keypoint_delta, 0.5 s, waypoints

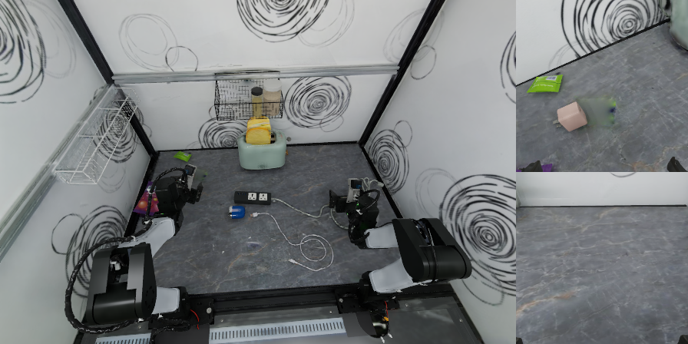R 350 731 492, -4 28 96, 100 1 4, 92. L -269 665 500, 7 37 93, 93 30 -19, 75. Camera 827, 0 77 63, 100 0 0

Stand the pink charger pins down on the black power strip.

L480473597445611392531585463
